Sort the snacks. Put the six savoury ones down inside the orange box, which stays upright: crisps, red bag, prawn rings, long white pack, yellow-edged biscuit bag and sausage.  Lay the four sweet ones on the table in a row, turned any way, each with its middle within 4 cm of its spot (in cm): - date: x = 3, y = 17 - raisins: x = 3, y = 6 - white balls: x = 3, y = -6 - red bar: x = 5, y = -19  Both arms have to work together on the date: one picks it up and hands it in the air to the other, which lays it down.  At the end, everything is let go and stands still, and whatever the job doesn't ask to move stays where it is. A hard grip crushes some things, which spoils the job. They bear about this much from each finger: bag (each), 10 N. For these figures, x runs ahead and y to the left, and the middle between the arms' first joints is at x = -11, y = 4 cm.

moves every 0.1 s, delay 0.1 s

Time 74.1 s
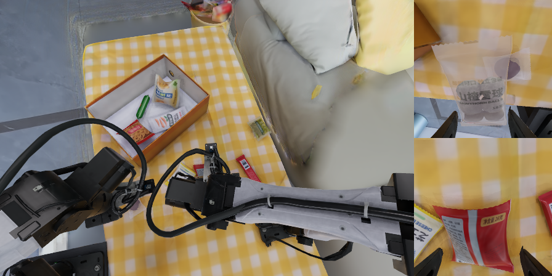C569 R517646269509594534599488509091 L452638257496599511527511405055

R494506500499498500500
R495508501
R497509502
R499510503
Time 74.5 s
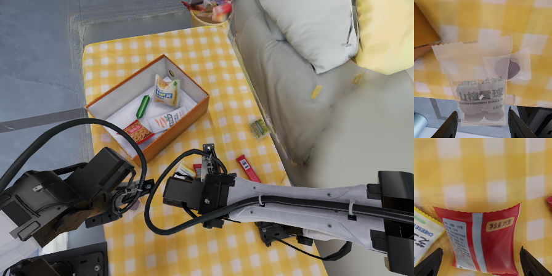C569 R516649270508594534599488508091 L452638257496599511527511405055

R500507501
R500504500
R500501499499498500495
R500501499499498500495
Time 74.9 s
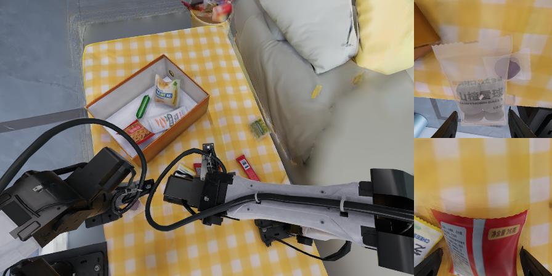C569 R516650270508594534599488508089 L452638257496599511527511405055

R500501499499498500495
R500501498499498500495
R501501498499498500495
R501501498499499500495
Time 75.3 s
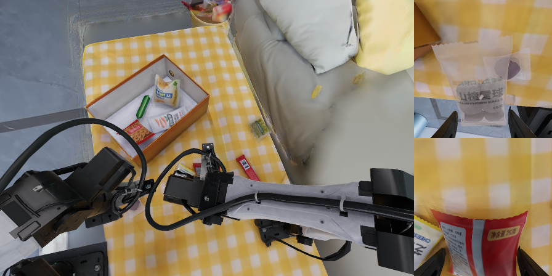C569 R515650271508594534599489509082 L452638257496599511527511405055

R502501498499499500495
R502501498499499500495
R502501498499499499495
R501501498499500499495
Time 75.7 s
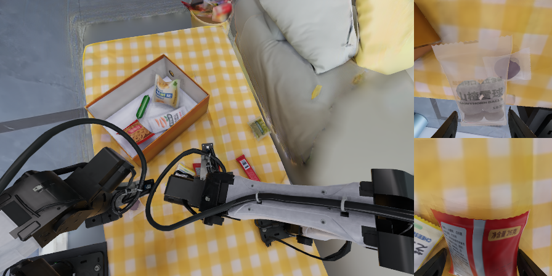C569 R515650271507594534599489510080 L452638257496599511527511405055

R500491498499500500509
R500481498
R498471499
R488463502501500505500
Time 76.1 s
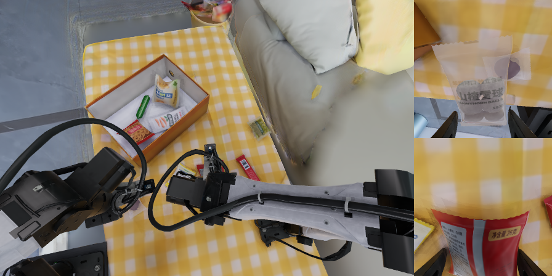C569 R520649269514594532598482511081 L452638257496599511527511405055

R480467505502500509500
R480476505503500509500
R485485504502501506500
R486486504502501506500
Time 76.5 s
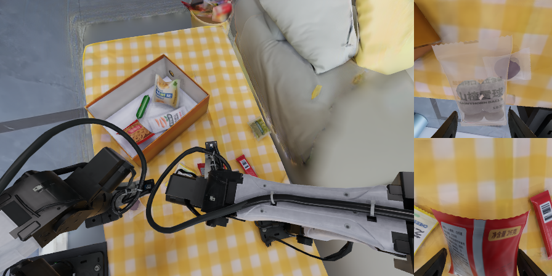C569 R519644269512594532598484511081 L452638257496599511527511405055

R485486504502501506500
R485486504502501506500
R488489503502501505500
R494493502501501503500
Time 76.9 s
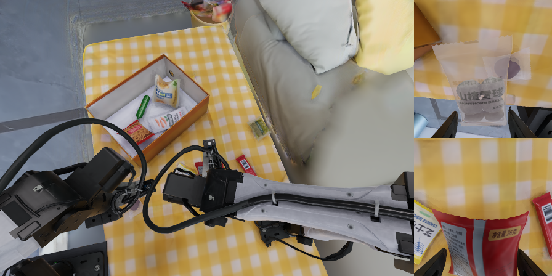C569 R516642270508594533599487511081 L452638257496599511527511405055

R497496501
R498498501
R499499500
hold
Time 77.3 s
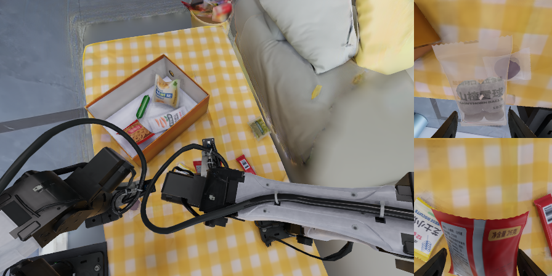C569 R515641270507594533599489510081 L452638257496599511527511405055

hold
R496483501501499502500
R492467502501498503500
R487444507501495504500
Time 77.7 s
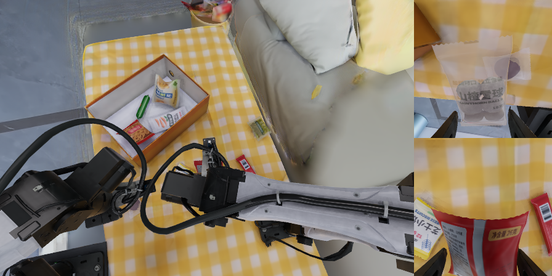C569 R515636270507594533599489510081 L452638257496599511527511405055

R486432510500491504500
R481437520498485504500
R476447528496480503500
R469466539493473503500
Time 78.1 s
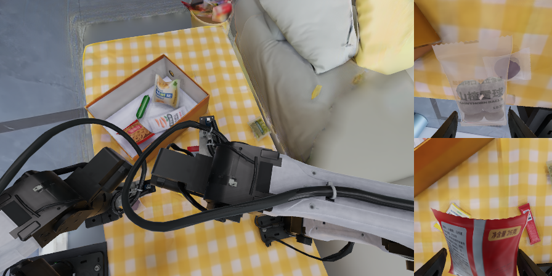C569 R510612277498594534598496517081 L452638257496599511527511405055

R461482545492468503500
R455499548491465503500
R450506548492463505500
R448515549491463507500
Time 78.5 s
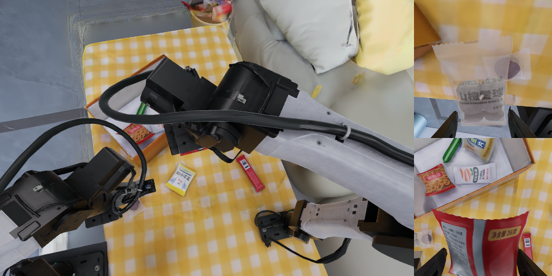C569 R498604295483595527591505540081 L452638257496599511527511405055

R448520551491463507500
R455536544488467504500
R461549536487471502500
R475568520484478496500
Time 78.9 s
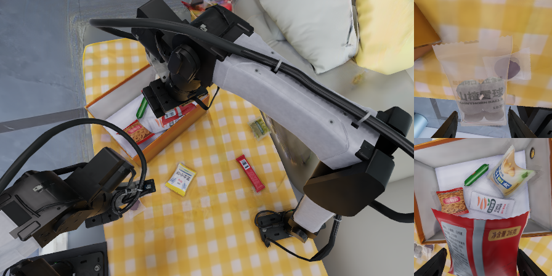C569 R484611314473595514577513562081 L452638257496599511527511405055

R483578510483484493500
R494579499484489491500
R499575494485493491500
R500559494490496495500
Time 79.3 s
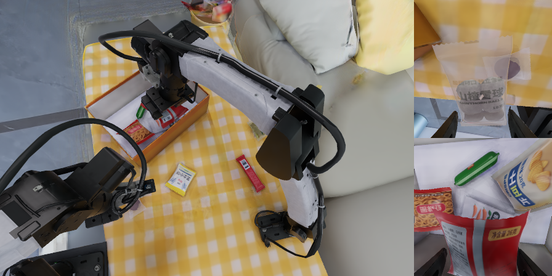C569 R482633317483598497572514568081 L452638257496599511527511405055

R499551495493497498500
R501537494493498498500
R503529492493498498500
R503524492493498498500
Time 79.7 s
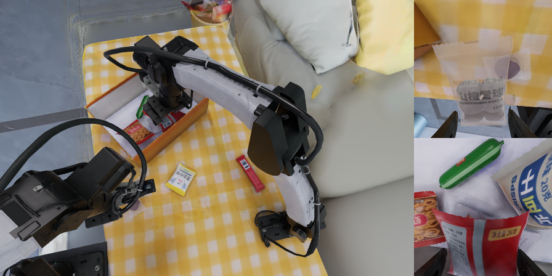C569 R481640318484599496572514568081 L452638257496599511527511405055

R503522492494498498500
R503522493494498498514
R503522493494498498511
R503520494494498499506
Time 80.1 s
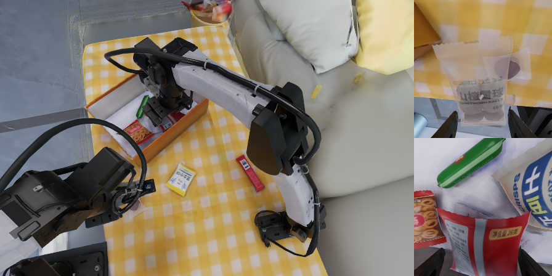C569 R481642317484599494571515568091 L452638257496599511527511405055

R502514496496499499500
R501506498
hold
hold
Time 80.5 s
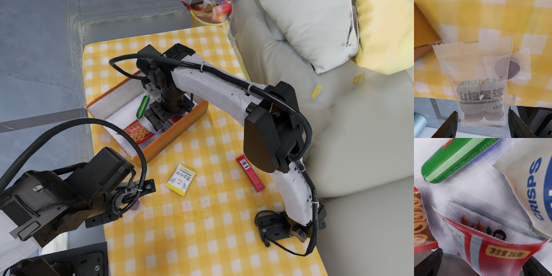C569 R482646316485598490571517568091 L452638257496599511527511405055

hold
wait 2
R497485503501500501500 L519499500500489498500
R494470505 L537498501500477496500
R494448507505500505500 L561497501500468494500
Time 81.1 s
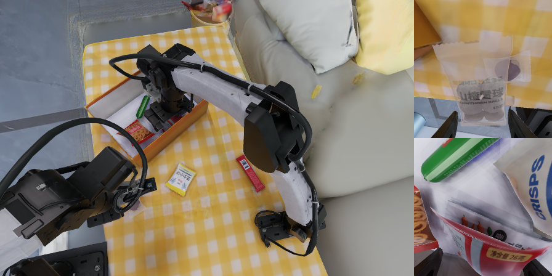C569 R482644315487599489571517568091 L456638258495599510534511407055

R494435510509500510500 L574496500499463493500
R508430505510501509495 L581497498498461492500
R518417506513502511495 L581498496497460492500
R536420504514504509500 L580500494496460493500
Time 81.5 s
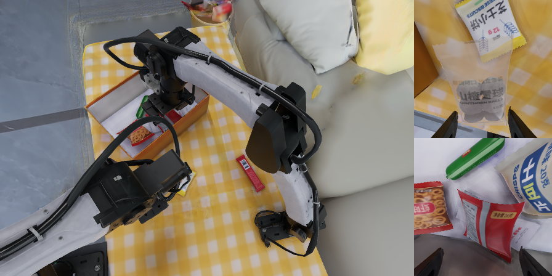C569 R483630317481598495570518569086 L482637259498600509563508423055

R553435499512506504500 L580502493496461493500
R567459496510507498495 L574511492496464495500
R573475496509507494495 L569519490496467496500
R578483496508508492495 L548528490496476498500
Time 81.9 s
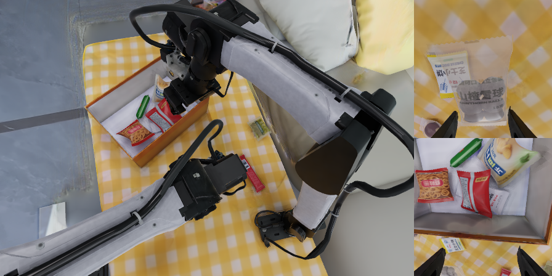C569 R503616314479598502575515564082 L508640259502600506586501449055

R579484496508507491495 L530534490497484500500
R580485496508507491495 L515532493498492500500
R580487494507506490495 L513527496500497498500
R580496492506506489495 L508517495
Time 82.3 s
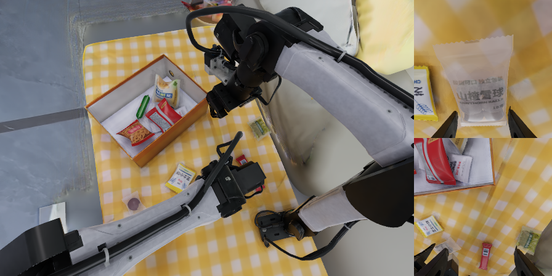C569 R528614312488599506582507557075 L515650259502600505592500461055

R579505490505506489495 L501512491
R568519491504505490495 L498511490499502502500
R556527494504504491495 L499510491499502502500
R538537497503502493495 L499509491499502502500
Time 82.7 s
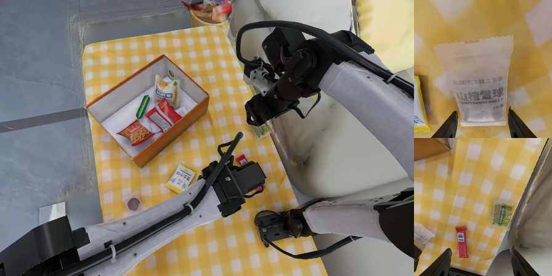C569 R550622309496600508587499549067 L515651259503600505592499461055

R526541500503501495495 L499509491499502502500
R514534504504500497495 L499508492
R508526507504500497500 L499505495
R505513507503500497500 L499502499499500501526
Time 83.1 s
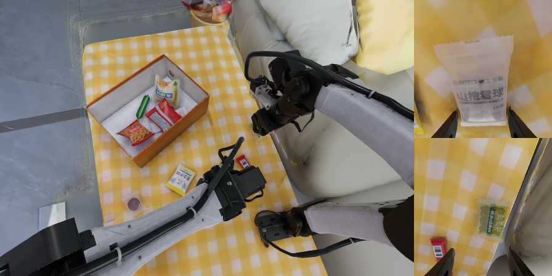C569 R555635311497599512587497548061 L515653257501600504591501460055

R506506503501501497500 L500500500500500500526
R506501501501501497500 L500500500500500500514
R506499502502501497500
R506498502502501497500
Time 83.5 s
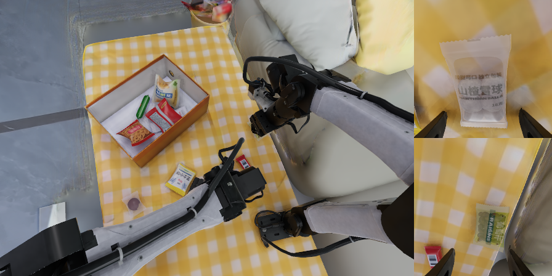C569 R555637311497599511587497549061 L515653257501600504592501460080

R506498502502501497500
R504497502
R503498501
R502498501
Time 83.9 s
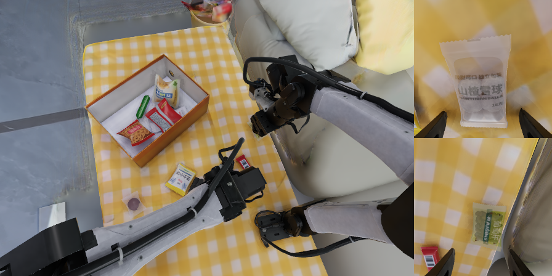C569 R556637311500599512587494548061 L515653257501600504592501460080

R500498501
R500497500
R499498500
R499498500
R499498500
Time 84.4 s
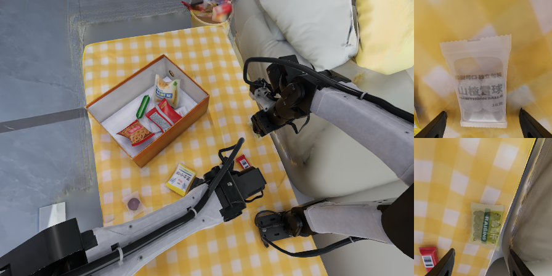C569 R557637311500599513588494548061 L515653257501600504592501460080

hold
hold
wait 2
R501511501499500500500
R503522502498501500500
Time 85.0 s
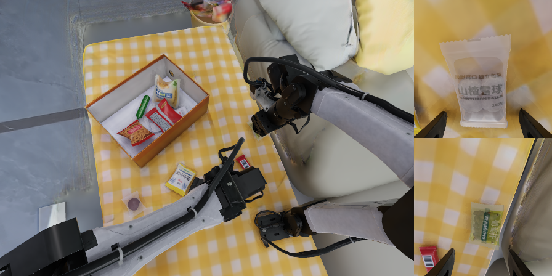C569 R556637312500599514588493548061 L515653257501600504592501460080

R503530502497501500500
R503535501496500500500
R502533501496500500500
R501528501497500500500
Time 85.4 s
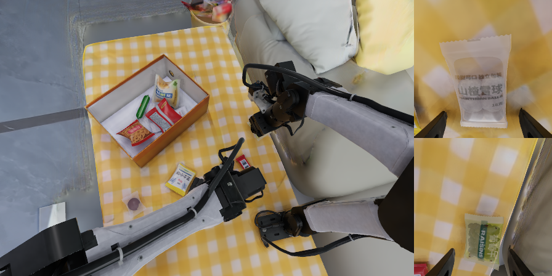C569 R557645314500599516588493546061 L515653257501600504592501460080

R501520500497499499500
R501513498496499499500
R501509497496499499495
R501508498497499500495
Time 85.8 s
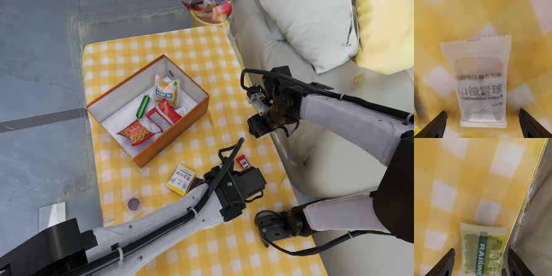C569 R557648315500599515588493546058 L515653257501600504592501460081

R501508498497499500493
R501508498497499500493
R500506498497500500493
R500503499498500500493
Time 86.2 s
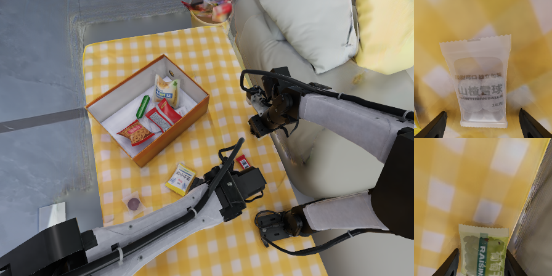C569 R557650314500599513588493547048 L515653257501600504592501460081

R499501500499500500493
R499500500500500500493
R499500500500500500493
R499500500500500500493
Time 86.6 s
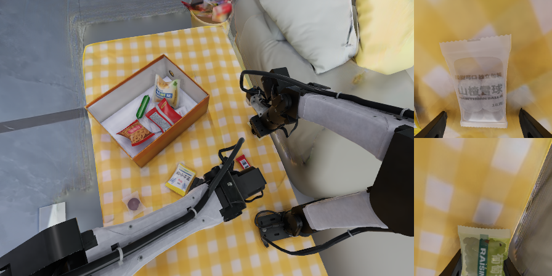C569 R558650314501599513588493547039 L515653257501600504592501460081

R499500500500500500493
R499500500500500500493
R499500500500500500495
R499500500500500500506
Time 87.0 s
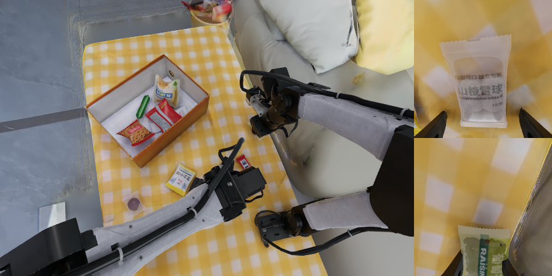C569 R558650314501599513588493547037 L515653257501600504592501460081

R499490500
R499480500
R499470503
R497462510505500502500
